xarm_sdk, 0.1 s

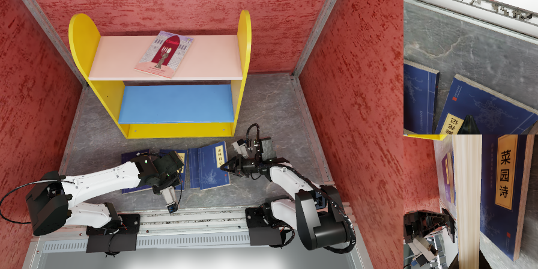R 181 -132 86, 13 88 -45, -1 -45 -89, 12. L 126 72 67, 7 -21 -97, -28 94 -22, 0. Camera -125 -50 919, 49 0 -87, -4 -100 -2
right.set_servo_cartesian([180.6, -132.3, 86.2, -116.9, -2.8, -6.9])
right.set_gripper_position(105)
left.set_servo_cartesian([125.6, 71.7, 66.7, -167.1, 0.2, -163.5])
left.set_gripper_position(0)

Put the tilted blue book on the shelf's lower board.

right.set_servo_cartesian([181.6, -131.5, 88.6, -116.0, -3.4, -6.5])
right.set_gripper_position(0)
left.set_servo_cartesian([125.8, 71.4, 66.4, -167.2, 0.1, -163.5])
